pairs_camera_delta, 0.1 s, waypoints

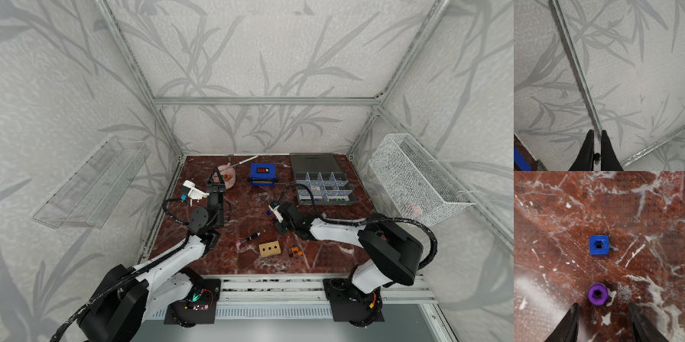R 102 245 805, -34 16 93, 78 -50 37, 43. L -152 -1 599, -8 -94 32, 27 -33 -91, 5. Camera 798, -1 -63 -77

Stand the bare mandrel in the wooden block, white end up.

R: position x=-10 y=-39 z=-32 rotation rx=+1.6 ry=-2.5 rz=+1.4 grip=+1 | L: position x=+0 y=-1 z=+0 rotation rx=+0.4 ry=+0.1 rz=-0.3 grip=-5
